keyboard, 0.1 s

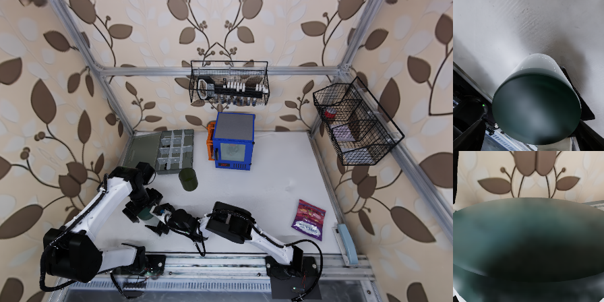R -344 856 314, -96 12 26, 27 1 96, 84. L -339 775 306, -6 99 -10, 59 11 80, 93. Camera 895, -1 78 63, 100 2 0

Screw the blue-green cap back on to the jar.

R> x41 L> r8
